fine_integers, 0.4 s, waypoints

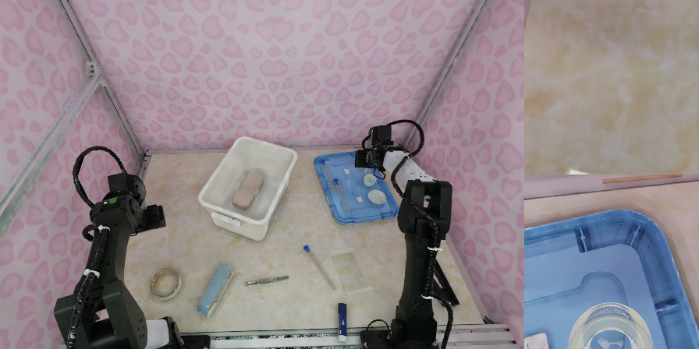R 605 -353 75, 61 -8 -79, -12 -99 0, 59. L 309 396 156, 39 11 -91, 26 -97 -1, 73. Camera -112 52 885, 63 0 -77, -2 -100 -2
60509,-35273,7544,29301,-1827,10024,5937,30926,39599,15578,-29879,-3918,-6330,7293

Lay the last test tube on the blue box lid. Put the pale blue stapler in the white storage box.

55691,-33461,13551,29298,-1068,10204,5968,26528,34768,16077,-30397,-1253,-5694,7202
